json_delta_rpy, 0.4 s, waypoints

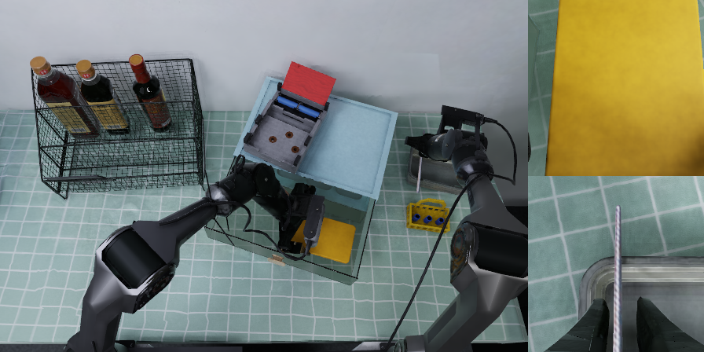R 472 -409 102, 45 -11 -88, -24 -97 0, 16. L 264 -109 107, -16 -55 -82, -96 28 0, 99. Camera -1 1 937, 43 -1 -90, 0 -100 1

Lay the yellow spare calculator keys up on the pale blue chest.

{"right": {"position": {"x": -0.3, "y": -0.4, "z": 0.2}, "rotation": {"roll": 0.0, "pitch": 0.1, "yaw": -0.1}, "grip": 0.18}, "left": {"position": {"x": -1.1, "y": -0.7, "z": -3.1}, "rotation": {"roll": 0.4, "pitch": 0.3, "yaw": -0.7}, "grip": 1.00}}
